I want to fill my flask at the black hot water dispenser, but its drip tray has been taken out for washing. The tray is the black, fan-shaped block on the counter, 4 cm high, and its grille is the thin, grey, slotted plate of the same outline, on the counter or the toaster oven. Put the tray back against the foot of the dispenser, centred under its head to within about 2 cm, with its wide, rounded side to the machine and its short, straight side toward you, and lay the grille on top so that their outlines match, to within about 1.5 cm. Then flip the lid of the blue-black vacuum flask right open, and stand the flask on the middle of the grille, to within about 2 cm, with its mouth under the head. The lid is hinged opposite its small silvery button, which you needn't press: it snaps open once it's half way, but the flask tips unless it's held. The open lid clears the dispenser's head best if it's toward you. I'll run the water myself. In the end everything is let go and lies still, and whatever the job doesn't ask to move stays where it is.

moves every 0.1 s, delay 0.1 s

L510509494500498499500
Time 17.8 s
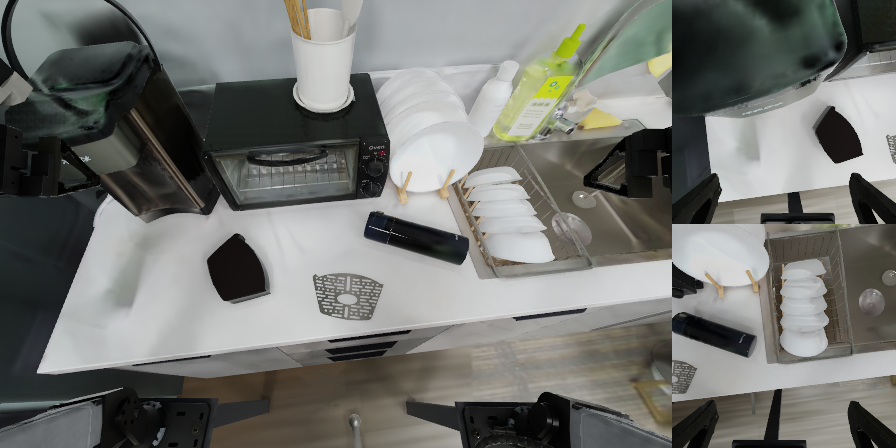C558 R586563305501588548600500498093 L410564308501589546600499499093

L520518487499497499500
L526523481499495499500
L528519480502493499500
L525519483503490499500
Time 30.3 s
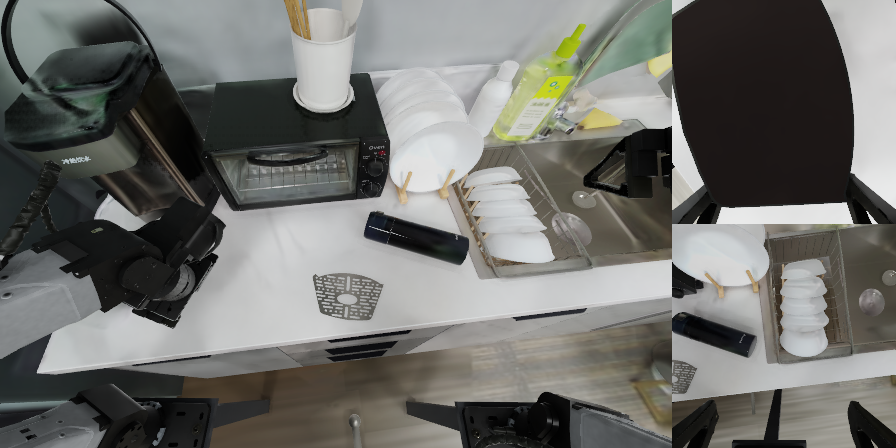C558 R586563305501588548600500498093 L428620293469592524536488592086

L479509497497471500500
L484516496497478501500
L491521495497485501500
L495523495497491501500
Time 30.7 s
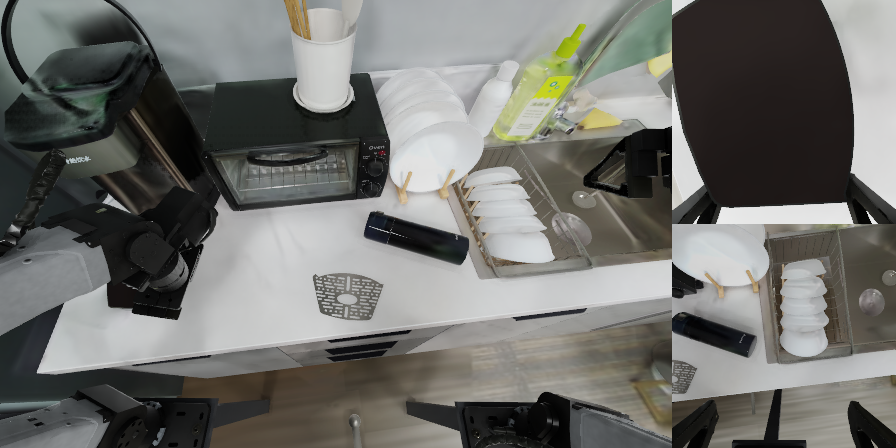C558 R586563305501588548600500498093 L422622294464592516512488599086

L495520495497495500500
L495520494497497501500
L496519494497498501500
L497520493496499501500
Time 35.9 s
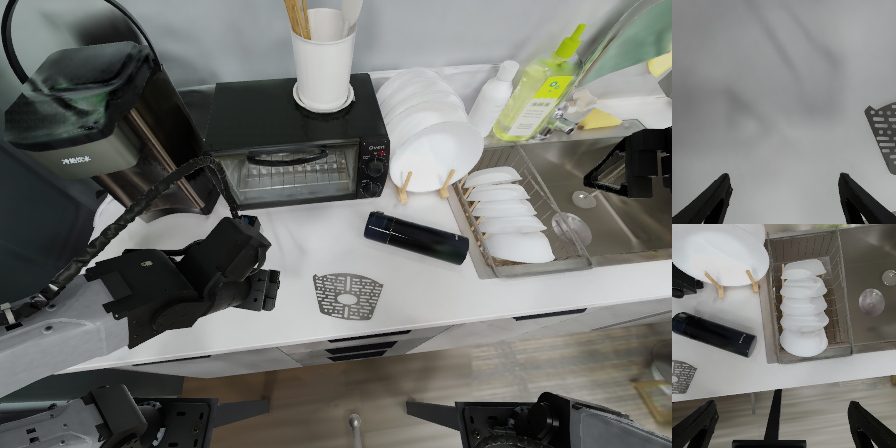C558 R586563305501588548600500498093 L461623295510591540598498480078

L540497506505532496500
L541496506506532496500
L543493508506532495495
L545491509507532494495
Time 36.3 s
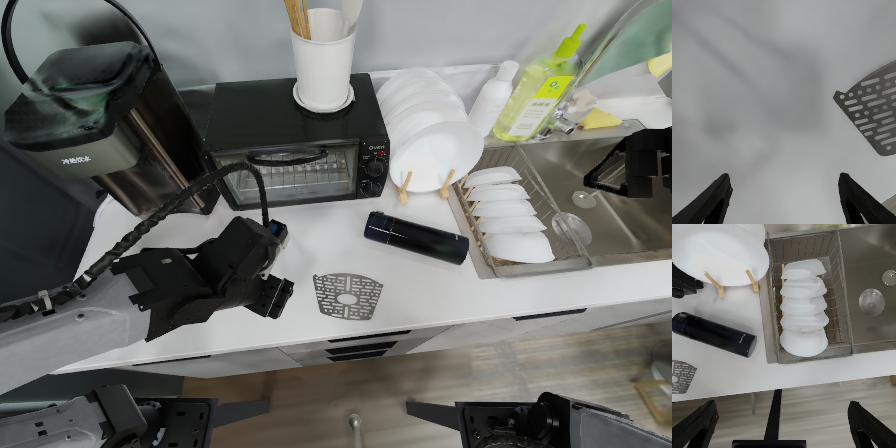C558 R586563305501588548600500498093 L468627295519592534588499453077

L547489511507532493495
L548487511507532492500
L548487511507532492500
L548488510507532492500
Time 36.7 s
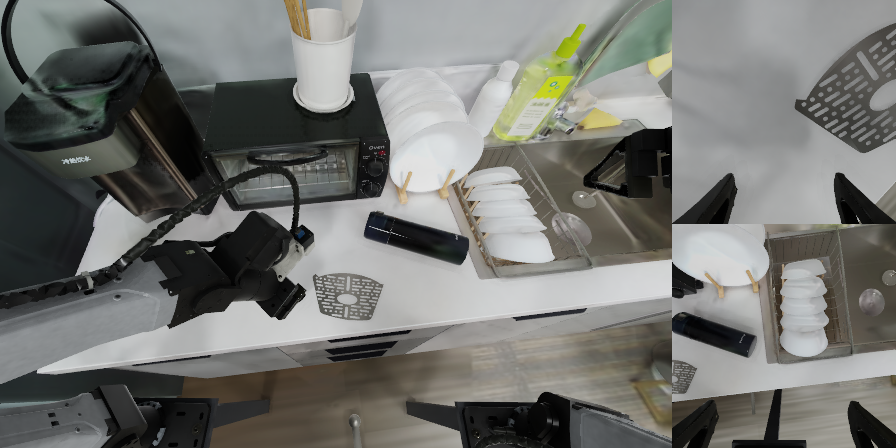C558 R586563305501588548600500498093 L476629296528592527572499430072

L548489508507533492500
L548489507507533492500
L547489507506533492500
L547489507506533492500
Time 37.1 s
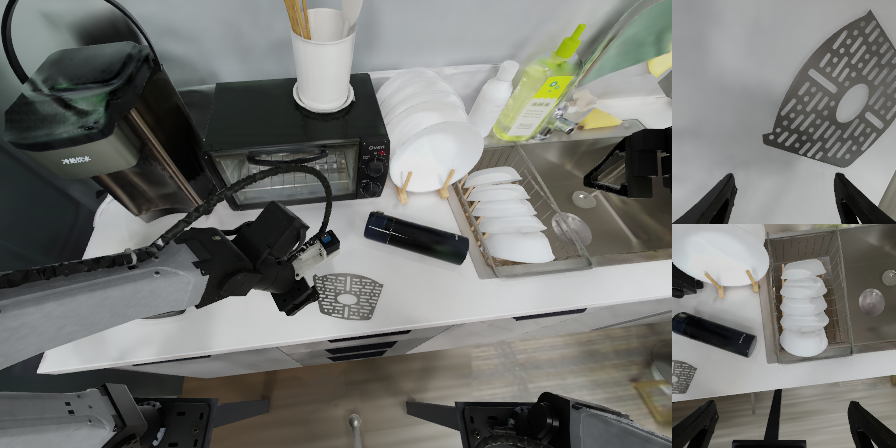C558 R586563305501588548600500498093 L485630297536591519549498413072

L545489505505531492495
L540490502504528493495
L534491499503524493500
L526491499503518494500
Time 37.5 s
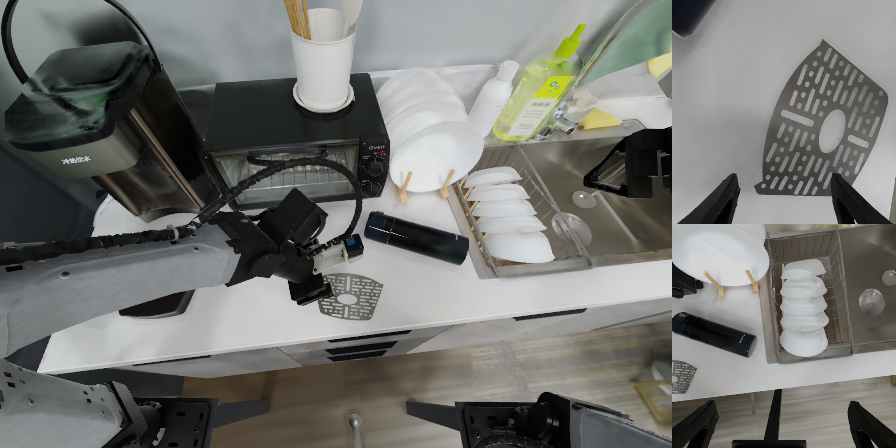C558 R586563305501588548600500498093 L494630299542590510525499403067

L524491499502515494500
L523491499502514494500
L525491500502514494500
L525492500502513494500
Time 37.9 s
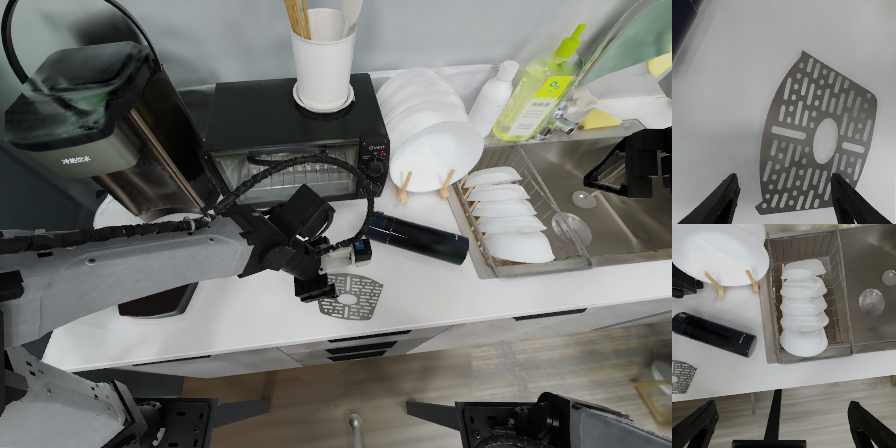C558 R586563305501588548600500498093 L497631299544590505512500401067

L524492499502513495500
L523492499501512495500
L520491499501510495500
L517491499501507495500
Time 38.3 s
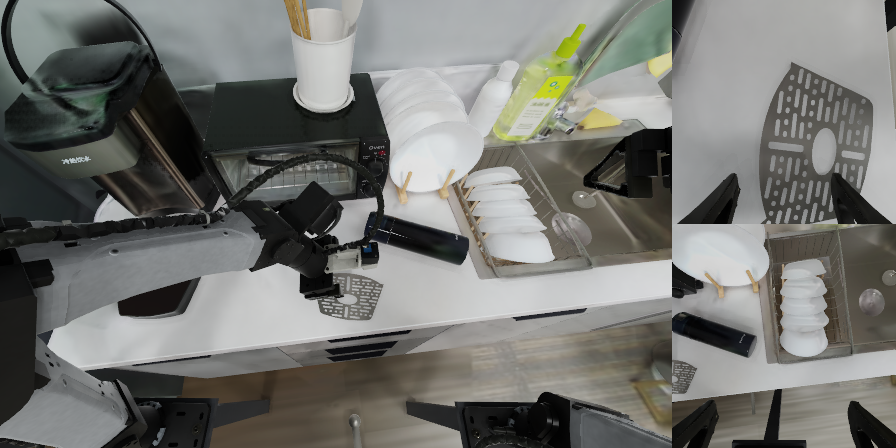C558 R586563305501588548600500498093 L500631299544590501503500400067

L515491498501505495500
L515491499501504494500
L515490499500503494500
L515490500500503494500
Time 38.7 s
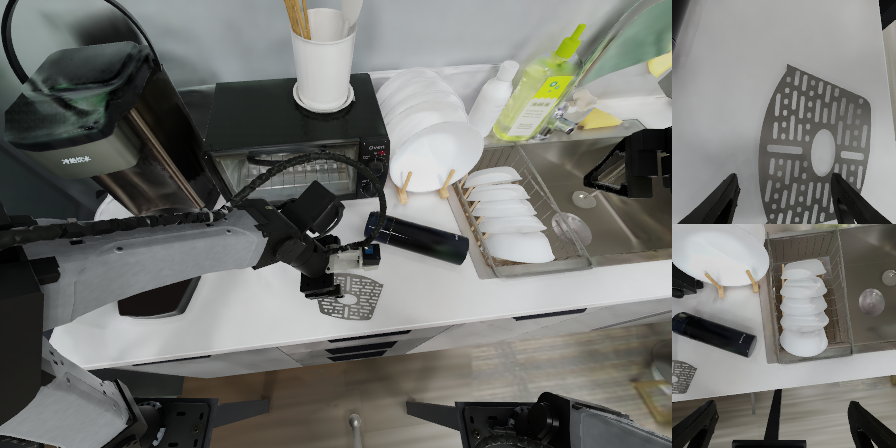C558 R586563305501588548600500498093 L500631299544590500500500400067

L514491501501503495500
L510494501501502496500
L506498501
L502500501
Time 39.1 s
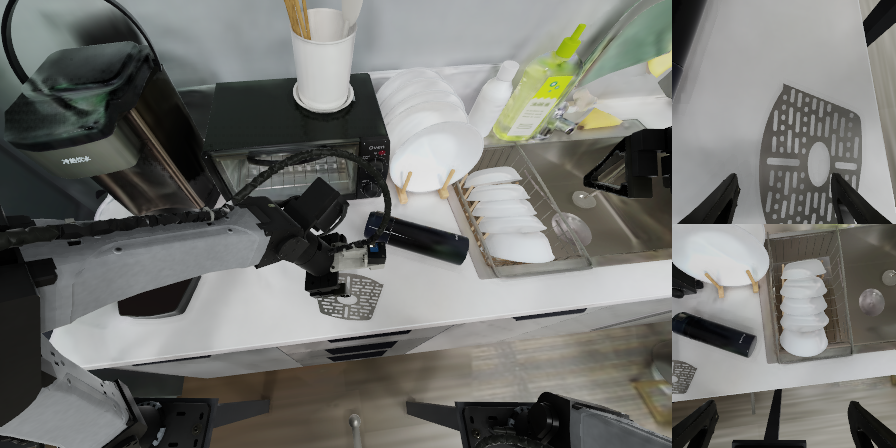C558 R586563305501588548600500498093 L503629299548588499497500400067

hold
hold
hold
hold
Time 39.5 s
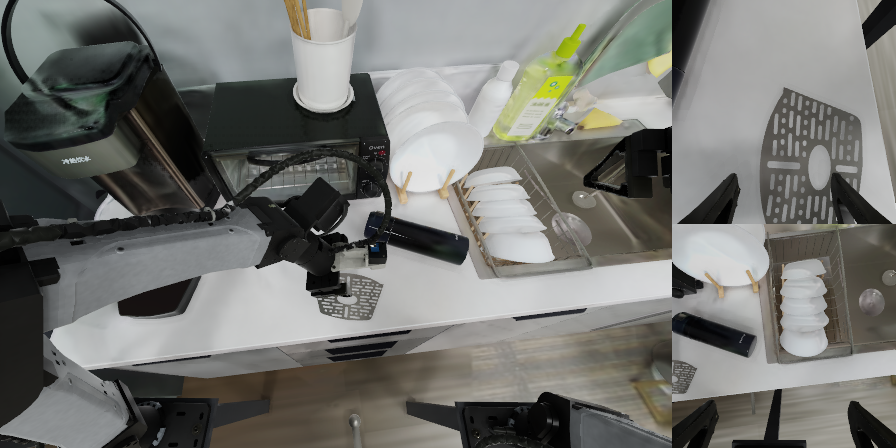C558 R586563305501588548600500498093 L504629299549587499497500400067

hold
L498507501
L498512501499500501500
L497516500
L496518499
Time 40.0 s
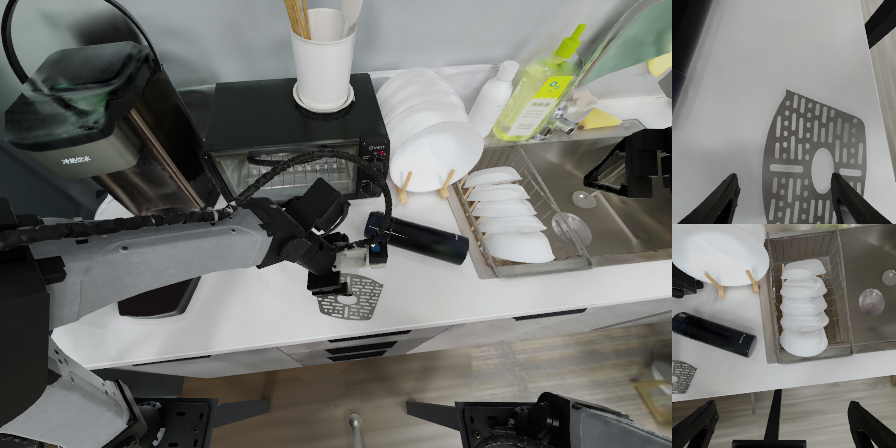C558 R586563305501588548600500498093 L505630299549587499497501400067

L495516498
L496513498
L496512498
L497512498
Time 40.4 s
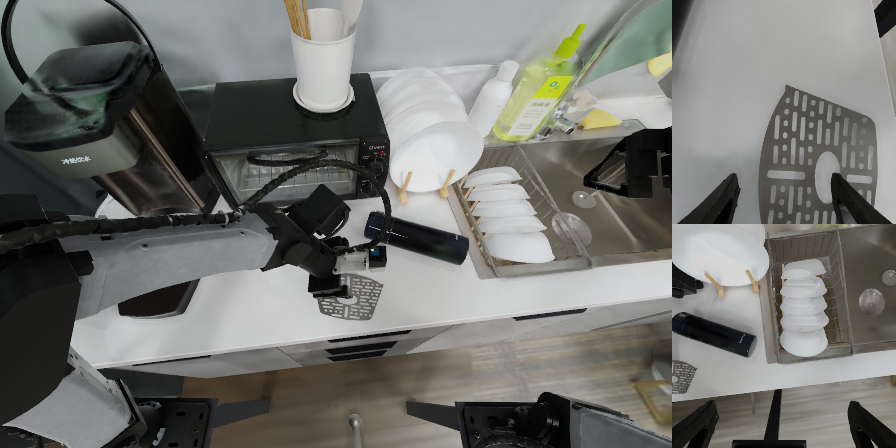C558 R586563305501588548600500498093 L505634299549587499496501400067

L496512497
L495512496
L495510496
L495508497
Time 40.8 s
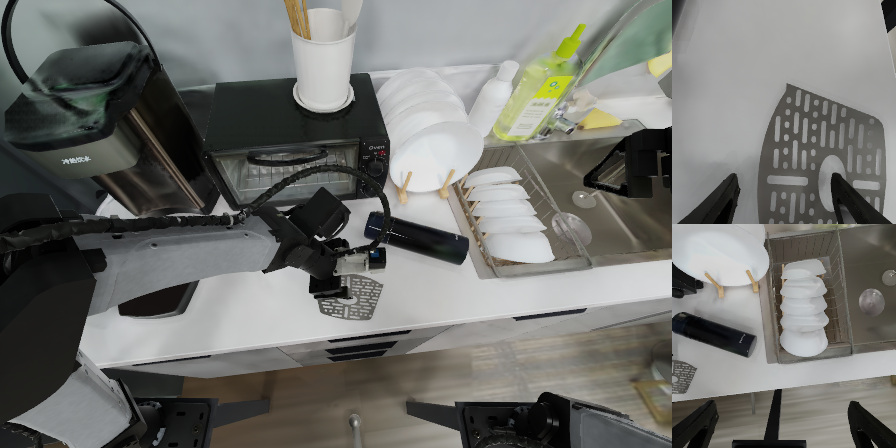C558 R586563305501588548600500498093 L505636299549587499496501400067

L496507497
L495506497
L495506496
L496506497
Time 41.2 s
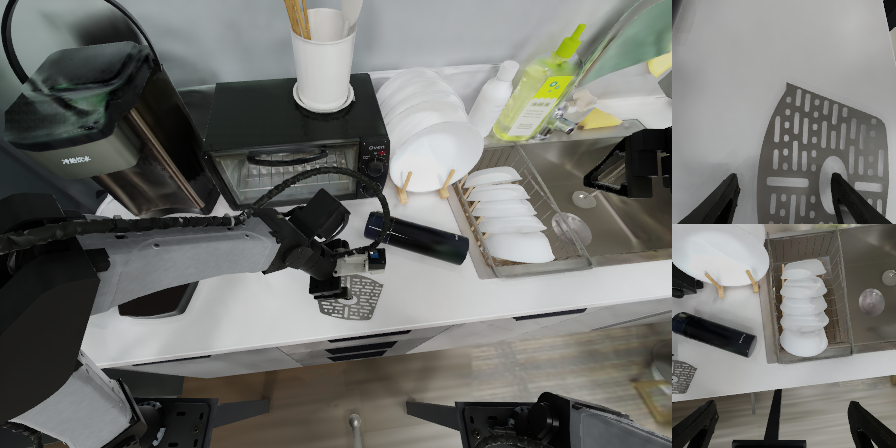C558 R586563305501588548600500498093 L505636299549587499496501400067

L497504498
L498503499
L498503499
L497503499
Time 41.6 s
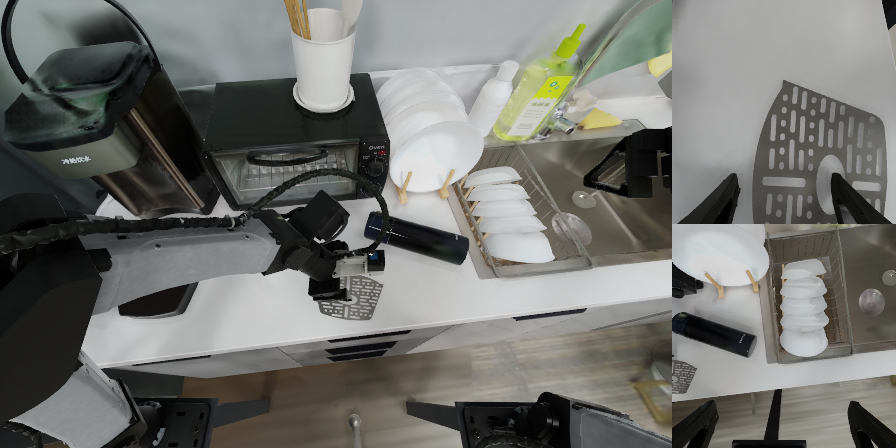C558 R586563305501588548600500498093 L504637299549587498496500400067

L497503499
L497503499
L498503499
L498502499
L498502499
L498502499
L498502499
L498502499499500501495
L498502499499500501495
L498502499499500501495
L498502499499500501495
L497502499499500501495
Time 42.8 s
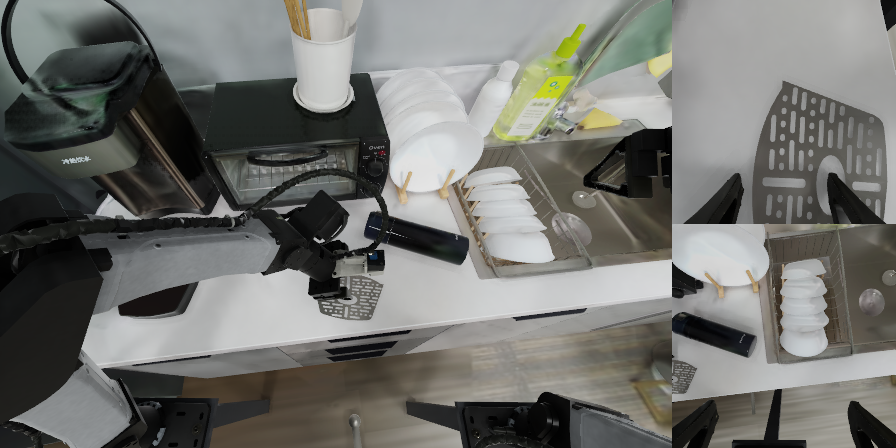C558 R586563305501588548600500498093 L505637299550587498496500400061

L498502499500500501495
L498502500500500501495
L498502500500500501495
L498501500500500501495
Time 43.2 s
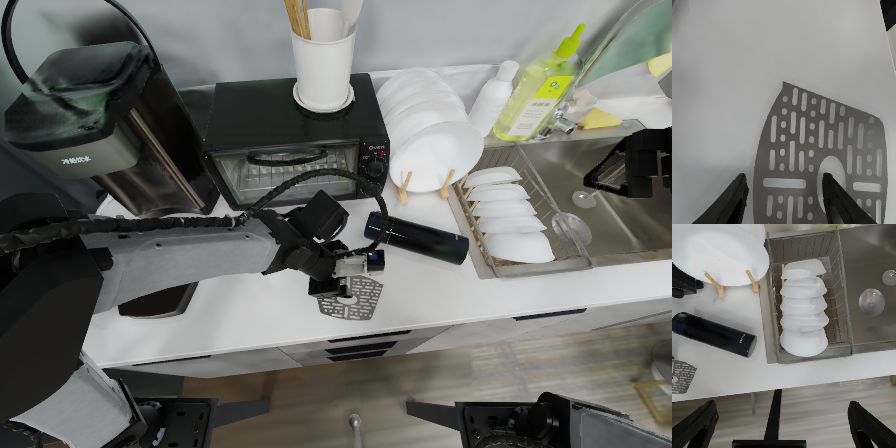C558 R586563305501588548600500498093 L505637299550586498496500400054

L498502500500500501495
L498501500500500501495
L498501500500500501495
L498501500500500501495
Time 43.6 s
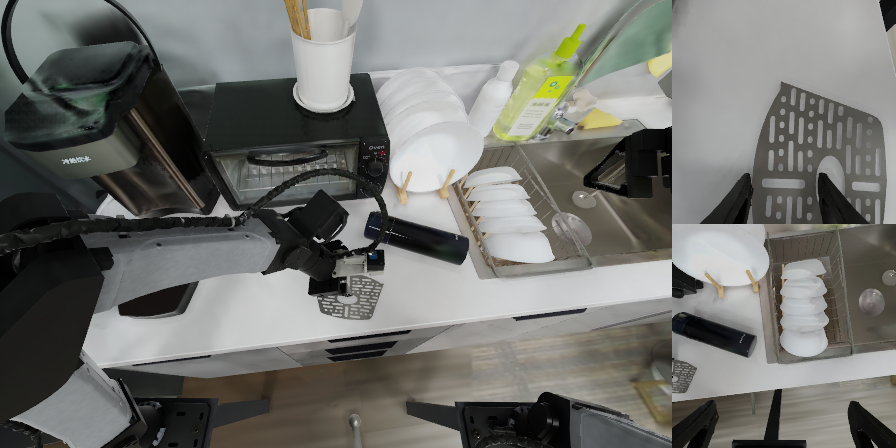C558 R586563305501588548600500498093 L505637299550586498495500400048

L498501500500499501495
L498501500500499501495
L498501500500499501495
L498494499500499501507
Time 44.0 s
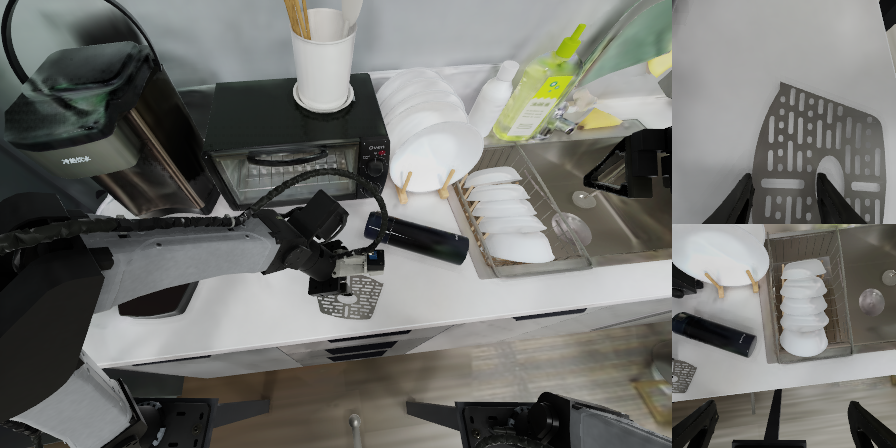C558 R586563305501588548600500498093 L505637299550586498495500400047

L498486499
L498474499
L498462499
L500463500
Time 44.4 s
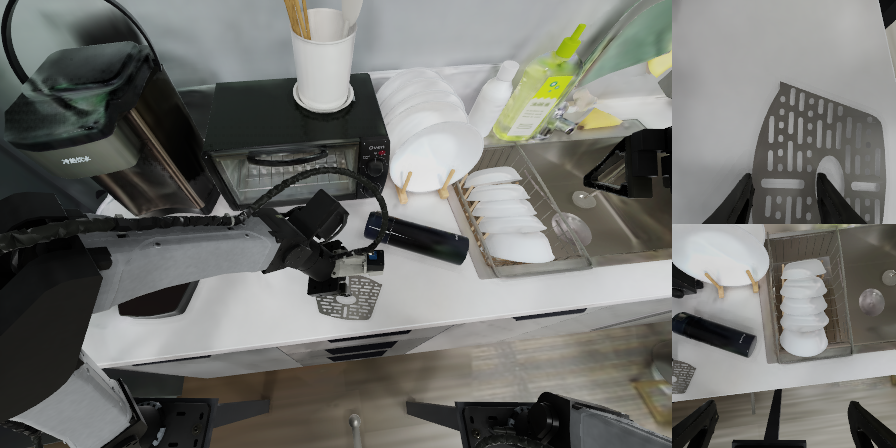C558 R586563305501588548600500498093 L503636298548588496495498400047

L505464504503500497500
L511466508505500494500
L514467510506500492500
L516467512507500491500
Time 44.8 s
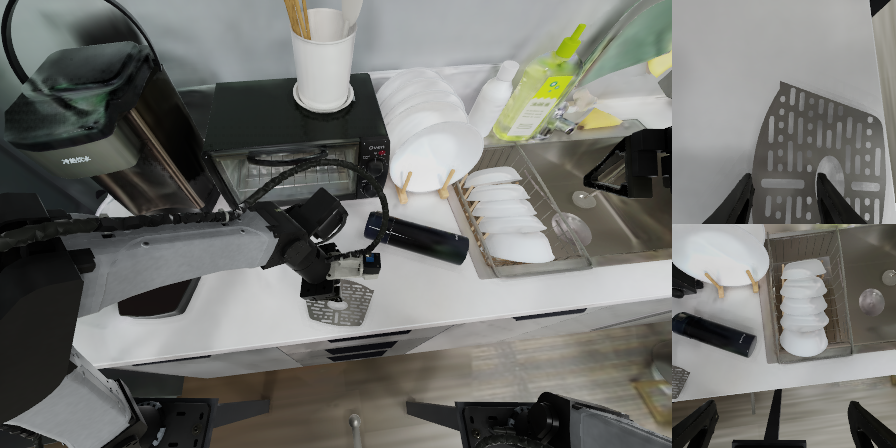C558 R586563305501588548600500498093 L499636295541591492496493400047

L517467512507500490500
L516470511507500491500
L512479508505500493500
L508490504502500495500
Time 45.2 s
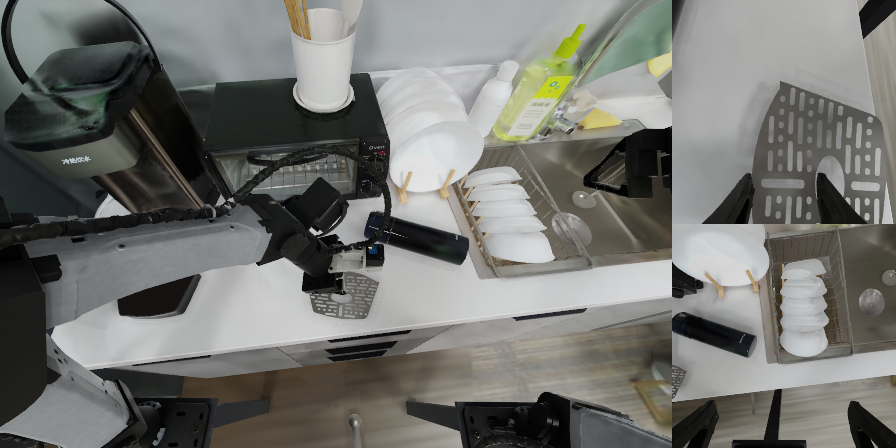C558 R586563305501588548600500498093 L502629298546589497496498400047

L504499501
L502501499
L502502499
L501503498
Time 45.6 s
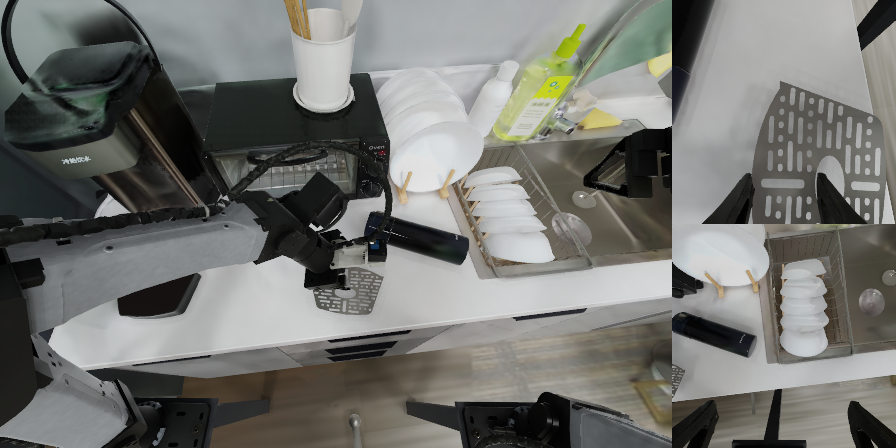C558 R586563305501588548600500498093 L504627299548587498496500400047

L500503498
L499503498
L498504499
L498504499
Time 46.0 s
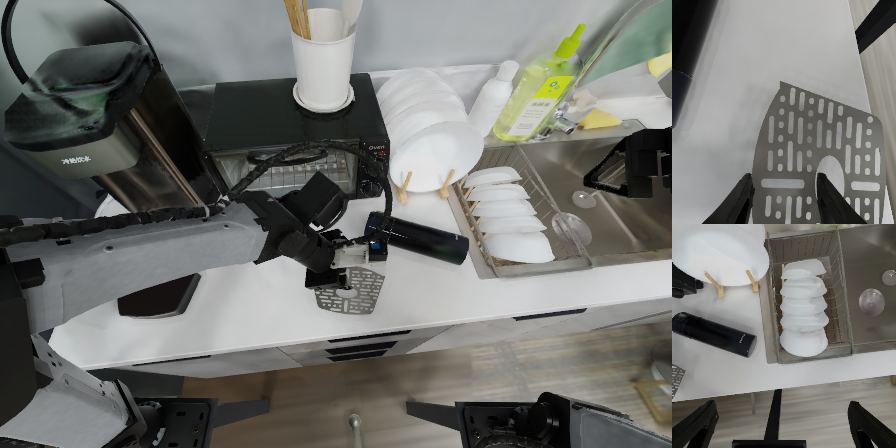C558 R586563305501588548600500498093 L504626299549587498496500400047

L498504499
L498504498
L484502497499499501500
L469500496499497502500
L456495496500496501500
L468487500502497499500
L469484500503499499500
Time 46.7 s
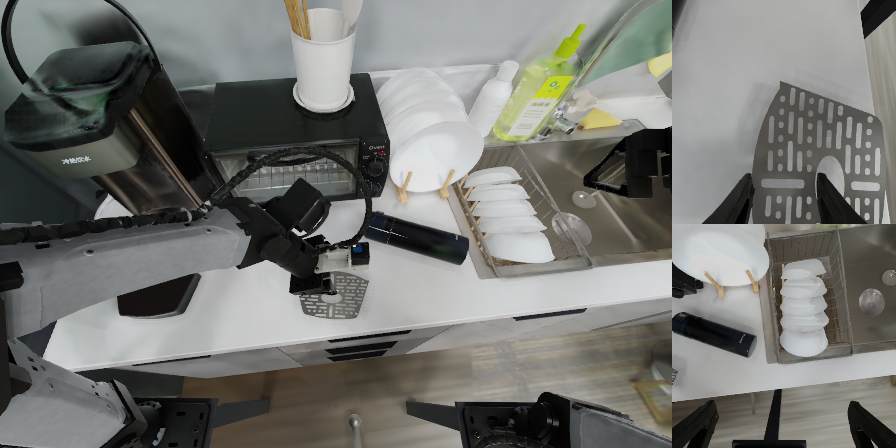C558 R586563305501588548600500498093 L495629297547588498501497400047

L467488497502500499500
L456492493501499501500
L465493494
L467491494501500501500
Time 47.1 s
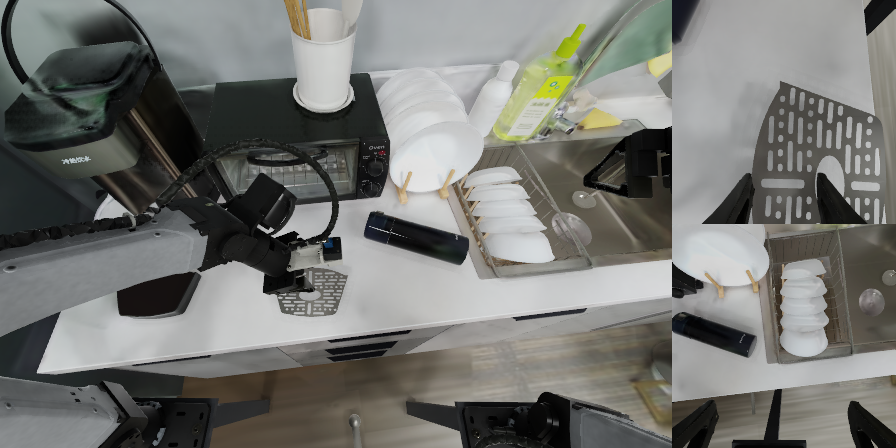C558 R586563305501588548600500498093 L484625298548588501506498400047

L465492493501500501500
L455494491500498501500
L465494492
L467493491500500501500
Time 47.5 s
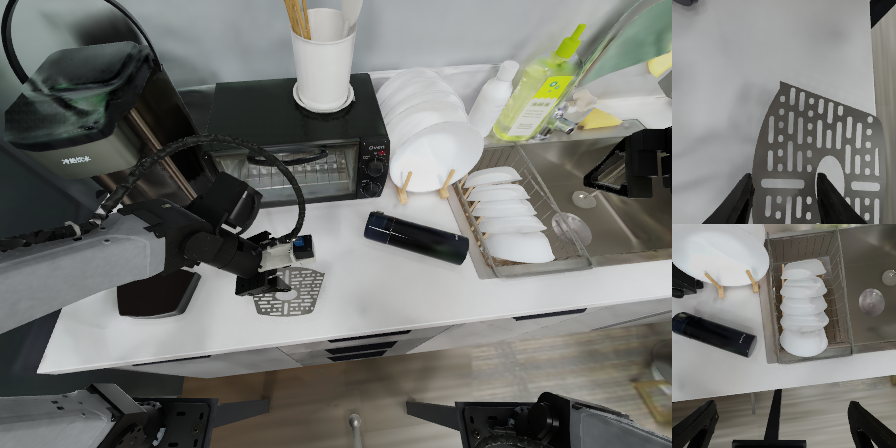C558 R586563305501588548600500498093 L473623297548588505511499401047

L465494490499501501500
L456495488499499501500
L466496489
L468495486499501501500
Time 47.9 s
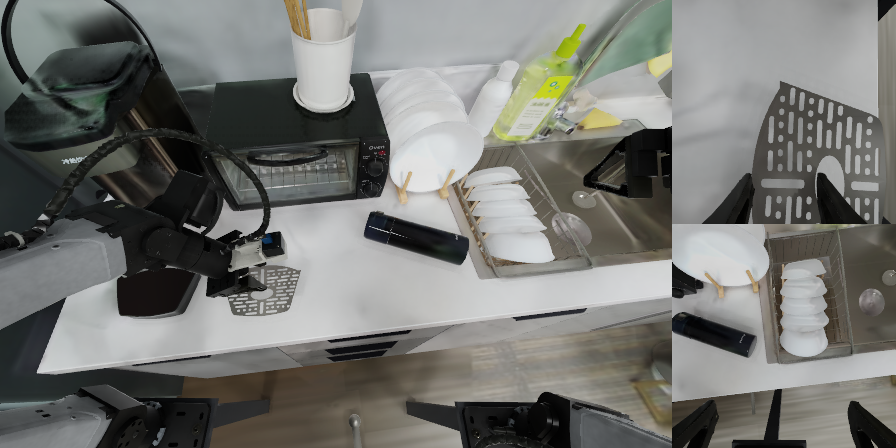C558 R586563305501588548600500498093 L461622297548588508516500401047

L466495486499501501500
L457496485498499501500
L467496486
L470497484498501501500
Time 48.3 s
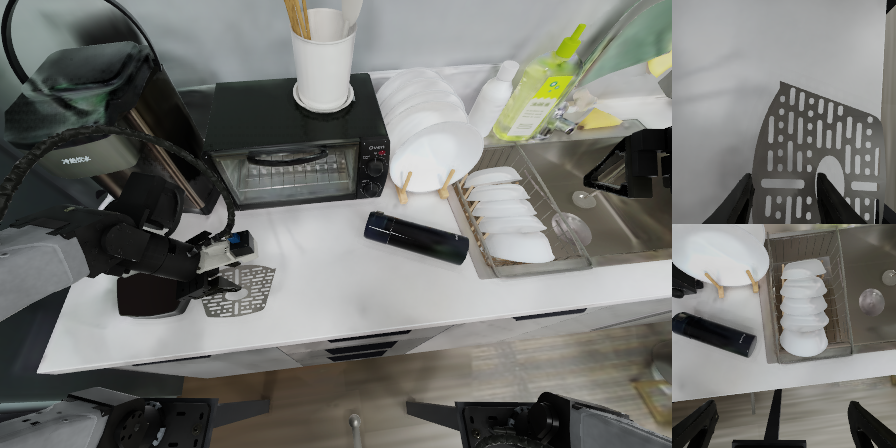C558 R586563305501588548600500498093 L450620297547588512522501402047

L468497482498501501500
L460496481498498501500
L470497483
L472498482497501500500
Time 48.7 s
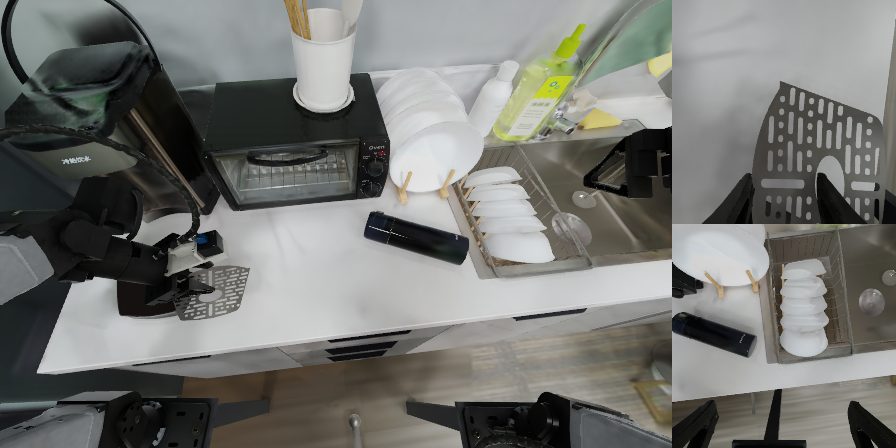C558 R586563305501588548600500498093 L438619295545588515528502404047

L469499482497501500500
L460498482496499500500
L472497485497502499500
L474497491497505499500
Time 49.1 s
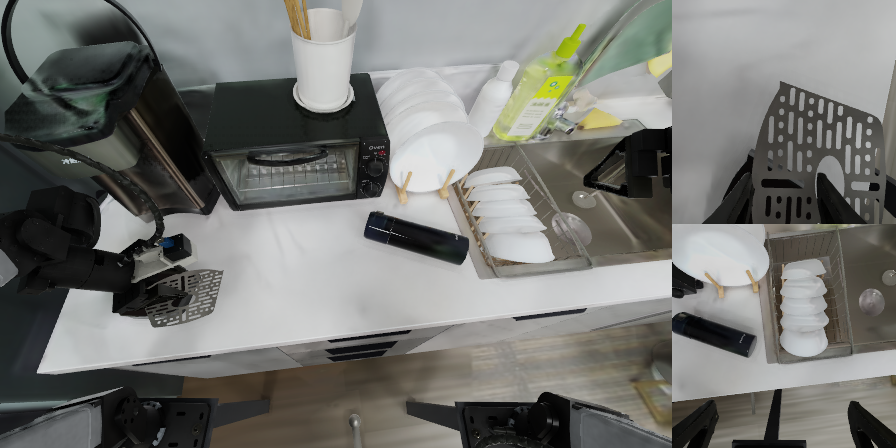C558 R586563305501588547600500498093 L426619293543589517534501406047

L471497497498507499500
L466497500498506500500
L473497498498507500500
L483497500498510500500
